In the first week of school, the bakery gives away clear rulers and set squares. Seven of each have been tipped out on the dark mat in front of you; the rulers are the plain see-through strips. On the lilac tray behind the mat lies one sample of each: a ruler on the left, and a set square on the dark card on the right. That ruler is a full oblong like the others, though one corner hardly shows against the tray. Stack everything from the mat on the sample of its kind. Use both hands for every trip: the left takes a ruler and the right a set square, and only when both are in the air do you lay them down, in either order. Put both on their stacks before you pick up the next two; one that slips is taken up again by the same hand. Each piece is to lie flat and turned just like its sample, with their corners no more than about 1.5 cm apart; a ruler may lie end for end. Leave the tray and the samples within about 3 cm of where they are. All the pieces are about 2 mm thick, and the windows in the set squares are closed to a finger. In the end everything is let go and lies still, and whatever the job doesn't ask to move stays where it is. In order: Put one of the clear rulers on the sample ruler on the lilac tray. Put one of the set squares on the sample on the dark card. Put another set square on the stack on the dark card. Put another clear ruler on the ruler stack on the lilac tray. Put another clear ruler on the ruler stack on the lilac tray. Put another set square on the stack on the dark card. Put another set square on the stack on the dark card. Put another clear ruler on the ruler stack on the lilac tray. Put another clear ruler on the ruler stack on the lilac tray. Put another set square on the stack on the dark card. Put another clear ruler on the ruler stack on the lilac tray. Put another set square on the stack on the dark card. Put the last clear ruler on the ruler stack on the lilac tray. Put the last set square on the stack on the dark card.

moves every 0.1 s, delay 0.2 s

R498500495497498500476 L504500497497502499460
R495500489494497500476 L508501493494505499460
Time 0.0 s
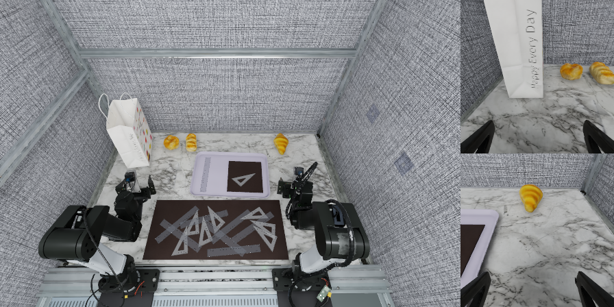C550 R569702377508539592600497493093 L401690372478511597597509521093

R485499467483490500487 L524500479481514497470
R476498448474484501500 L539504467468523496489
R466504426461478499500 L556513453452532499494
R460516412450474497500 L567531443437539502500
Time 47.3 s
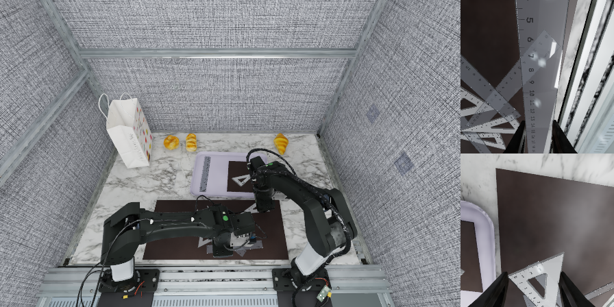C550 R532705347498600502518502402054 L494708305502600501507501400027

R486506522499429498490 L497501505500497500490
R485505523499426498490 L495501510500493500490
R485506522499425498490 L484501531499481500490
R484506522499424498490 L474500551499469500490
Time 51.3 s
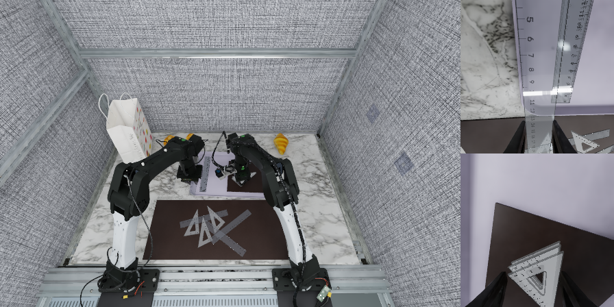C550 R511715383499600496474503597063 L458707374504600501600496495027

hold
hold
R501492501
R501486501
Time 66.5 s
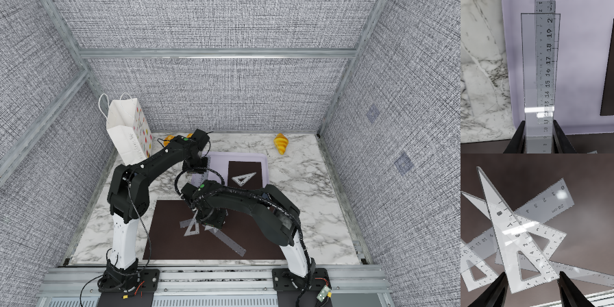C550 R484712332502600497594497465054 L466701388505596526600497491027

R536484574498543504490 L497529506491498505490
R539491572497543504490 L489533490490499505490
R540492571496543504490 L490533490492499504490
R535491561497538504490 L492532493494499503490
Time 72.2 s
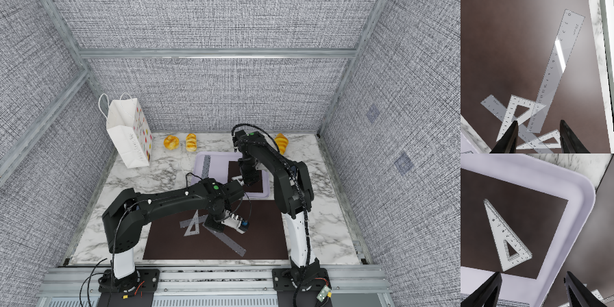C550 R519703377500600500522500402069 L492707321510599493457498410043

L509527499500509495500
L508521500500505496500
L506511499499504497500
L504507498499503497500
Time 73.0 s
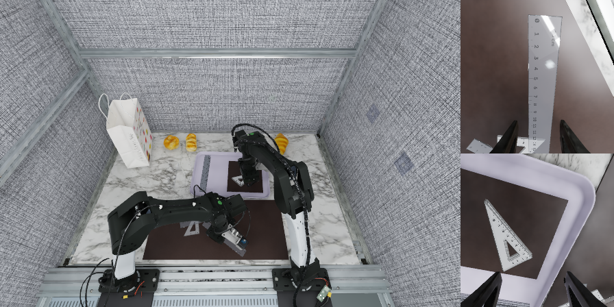C550 R519703377500600500522500402069 L494717318512599493441502420043

L500505496
L500504497
L499502498
hold
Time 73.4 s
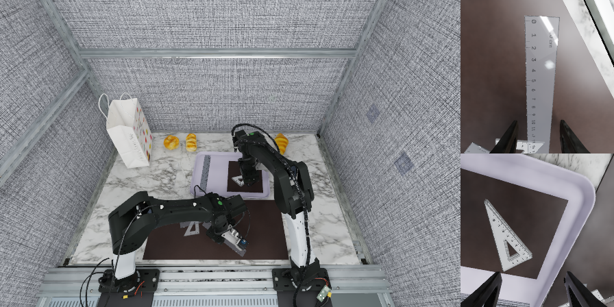C550 R519703377500600500522500402069 L494718317512599492440501420043

hold
hold
L500505500
L500510500
L500512500
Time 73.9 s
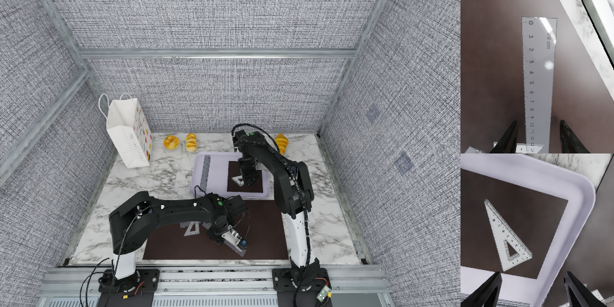C550 R519703377500600500522500402069 L494718317513599491439501421043

L501512500
L502508501
L501508501
L501508501500500500474
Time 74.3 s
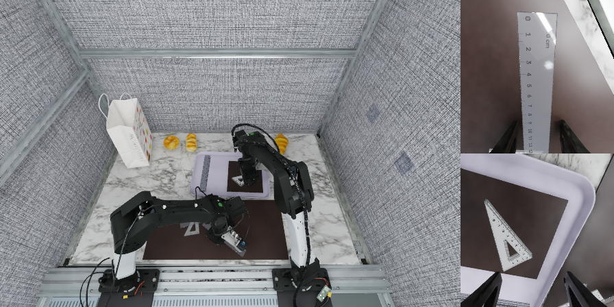C550 R519703377500600500522500402069 L494720317512599491439500421043

L501508501500500500474
L500506500500500500486
L499506500500500500491
L499506501500500500491
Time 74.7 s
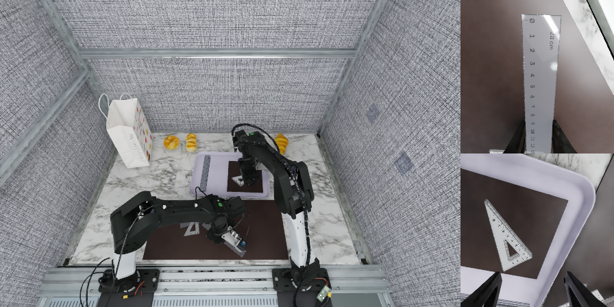C550 R519703377500600500522500402069 L494720317513599491439501421027

L499506501500500500491
L500500500
L500494500
L499476500
L500458502500499500490
L495453513500488500490
L491453525500478499490
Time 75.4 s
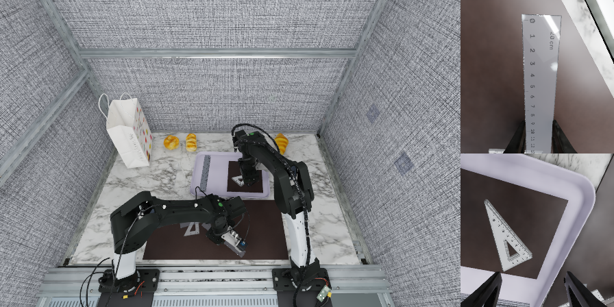C550 R519703377500600500522500402069 L494719316511599490439499421027

L477467543499459500490
L468480557498445501490
L465486565498435500490
L467487568499431499490
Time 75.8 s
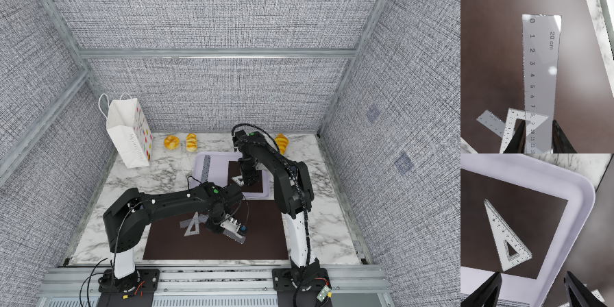C550 R519703377500600500522500402069 L491710325514599492459499409027

R497500496499496500500 L470486570500429499490
R495500492499492500500 L472487572502428498490
R484500477500475500500 L471491574501427499490
R474500462500460500500 L467496573500426500490
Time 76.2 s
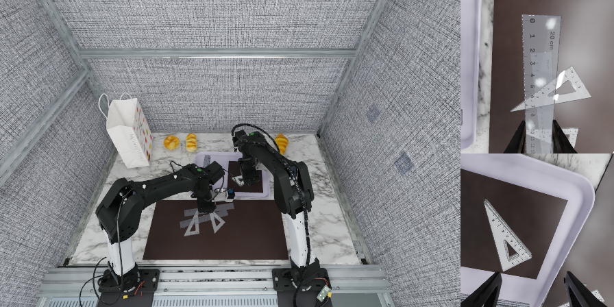C550 R519703377500600500522500402069 L479708346516599499525495403027

R462498448501443500500 L467496574500427500490
R455491446503434503500 L466495572501428500490
R454490447504430504500 L470494558501439500490
R456492447503428504500 L475494545501450501490
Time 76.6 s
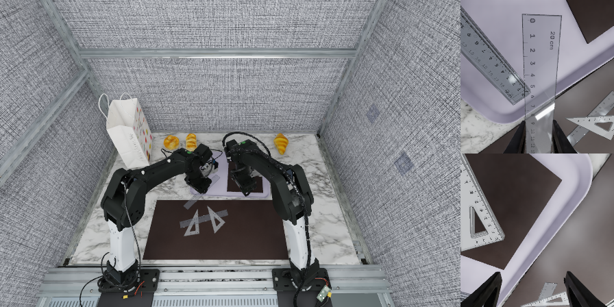C550 R512705363503600496556495418069 L469709368515598509582493444027

R457498447503428504500 L483494525501467502490
R458502446502428503500 L489494514501480503490
R464516454502437503500 L492494506502489503490
R469528464502446504500 L493494506502493503490
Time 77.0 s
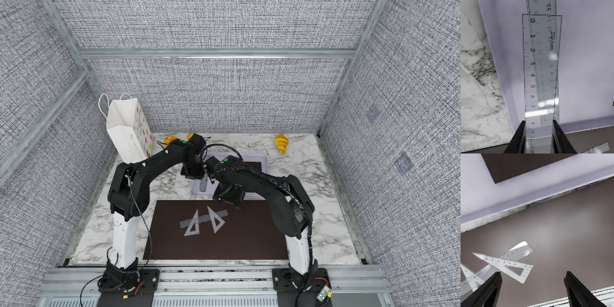C550 R497704344503600497597497474069 L463709381511598514598491485027

R481534481502465504500 L494494507503495503490
R487535494502479505500 L494494507503496503490
R490526502502489505500 L495494506503497503490
R492521503502493503500 L496495505502498502490
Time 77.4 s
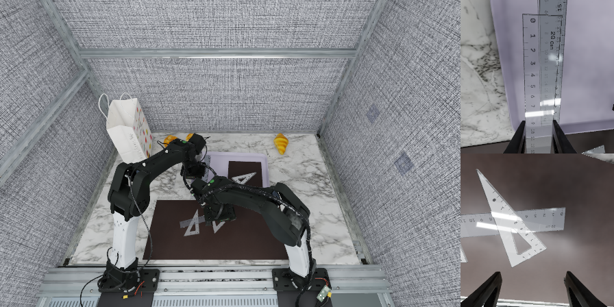C550 R490712331503600497597497524069 L463709381509599514599492491027

R493514502501495503500 L497497503
R495510502501497502500 L499499501
R498508500
R499508499
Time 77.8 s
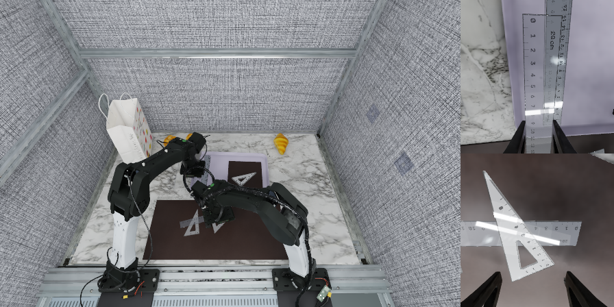C550 R488716332501600499596500529069 L462707382507598516600494493027

R500508499
R500508499
R501507499
R500504499
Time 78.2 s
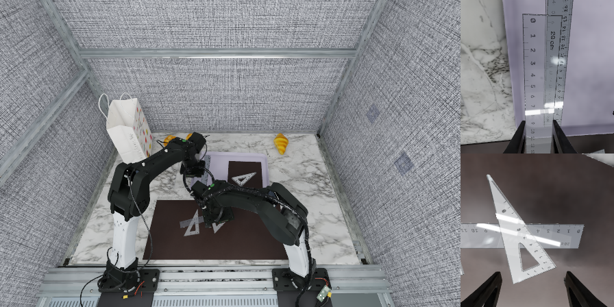C550 R488716332500600499596500530069 L462707382507598516600495493027

hold
hold
hold
hold
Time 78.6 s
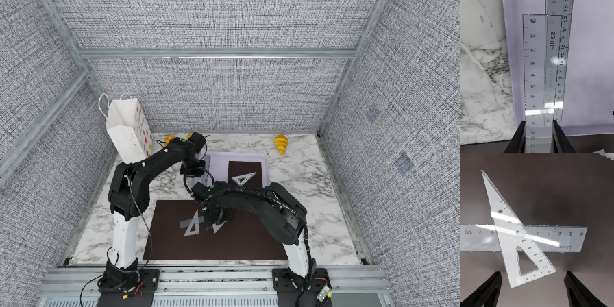C550 R488718332500600499595500531069 L461707383507598516600495493027

hold
R499505498
R499509498
R499512498
R498512498
R498508499
R499508498
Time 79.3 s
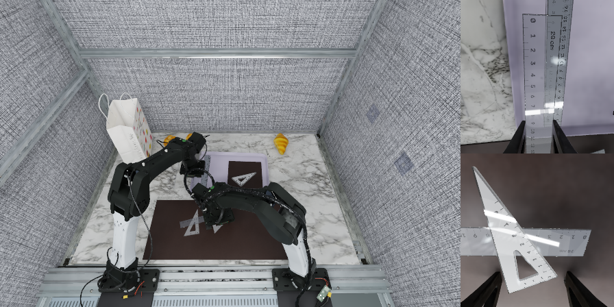C550 R488720332500600499595500531069 L461707383507598516600495493027

R499508498499500500474
R499508498499500500474
R500508498500500499485
R501508498500500499489
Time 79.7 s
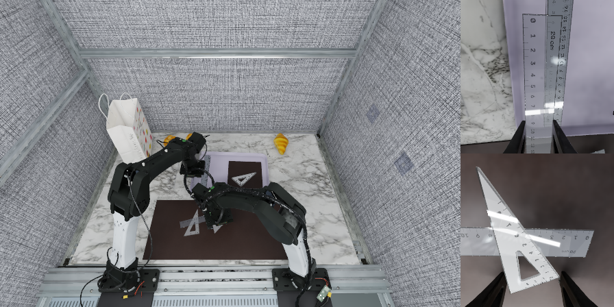C550 R488720332500600499595501531056 L461707383507598516600495493027

R501508498500500499489
R500508498499500499489
R500502498 L503500505
R500496498 L505500511
R501478499 L514500528
R500460500500501500490 L521499541500499499490
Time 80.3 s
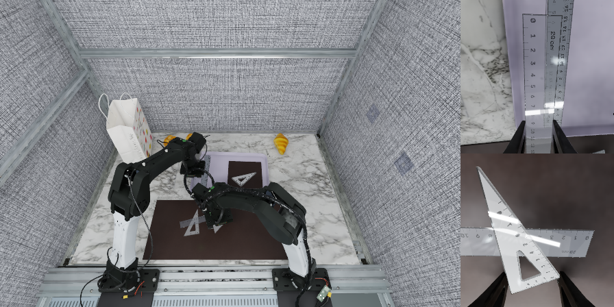C550 R488720332500600499595501531054 L462708383506598516600495493027

R504455512500512500490 L520504538
R509456524500522501490 L513511524
R521466542499541501490 L503512505496499501490
R531475558498556500490 L500509498497499501490
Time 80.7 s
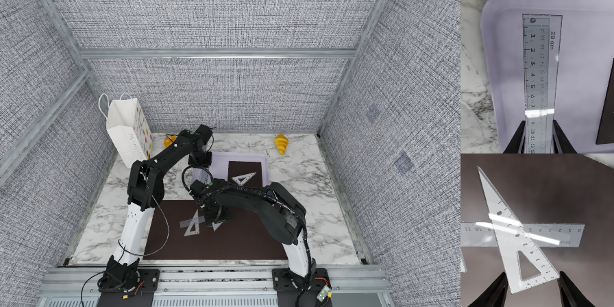C550 R487714333501600498596500528054 L469709397508598519599493493027

R535484566497565500490 L499504497
R534492566496569500490 L500501498
R533495563495570500490 L500502499
R531493563495572502490 L501501500
